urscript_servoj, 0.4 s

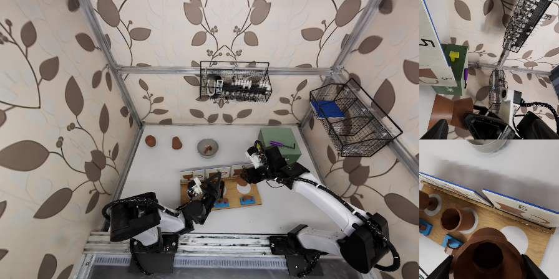R joints 29 71 56 -39 -13 9, 263 -111 176, 38 48 -79, 47 -83 -28, 63. L joints -70 86 16 77 -41 -96, 220 19 201, 87 -49 8, 2 19 98, 81. Camera -124 55 898, 63 1 -77, 1 -100 -1
servoj([0.5058, 1.2438, 0.9773, -0.6874, -0.2288, 0.1583]) # right
rq_move(82) # right
servoj([-1.2262, 1.5011, 0.2811, 1.3410, -0.7128, -1.6688]) # left
rq_move(34) # left

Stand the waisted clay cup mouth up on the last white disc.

servoj([0.6229, 1.3298, 0.9326, -0.6801, 0.0688, 0.1120]) # right
rq_move(101) # right
servoj([-1.2262, 1.5011, 0.2811, 1.3400, -0.7128, -1.6688]) # left
rq_move(30) # left
